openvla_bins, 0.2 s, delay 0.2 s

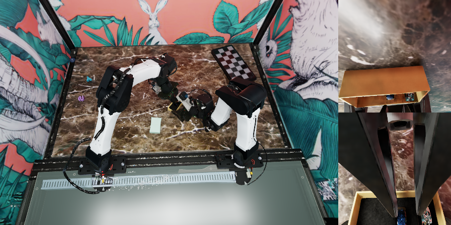R 44 -31 949, -74 -25 63, 57 -72 39, 75. L 30 -59 935, 43 60 68, 57 -76 32, 16. Camera 844, 1 -47 -88

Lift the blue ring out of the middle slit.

128 128 128 128 128 128 194 127 129 128 129 129 128 44
